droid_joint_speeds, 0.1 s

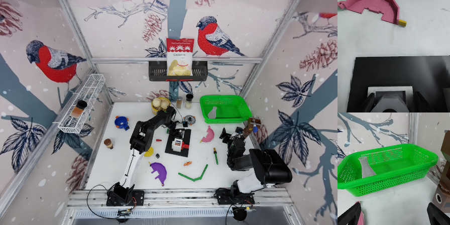R joints -2 90 12 70 15 6, 361 -357 121, 95 -28 -15, -29 -95 -8, 93. L joints -27 140 112 -49 43 71, 402 -31 34, -17 -67 -72, -97 23 1, 52. Camera -127 74 901, 65 -1 -76, -1 -100 1

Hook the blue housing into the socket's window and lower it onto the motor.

[0.00, 0.00, 0.00, 0.00, 0.00, 0.00, 0.00, 0.20, -0.12, 0.22, -0.54, 0.06, 0.38, 0.43]
